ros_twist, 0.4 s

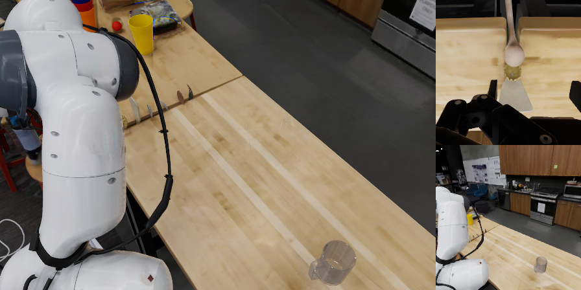R 271 593 144, 51 -8 -86, 22 98 4, 84. Camera -12 -292 919, 46 47 -75, 71 -71 0

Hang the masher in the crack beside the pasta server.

twist: {linear: {x: 0.154, y: -0.088, z: 0.162}, angular: {x: 0.11, y: 0.68, z: -0.02}}
gripper: {position: 0.084}
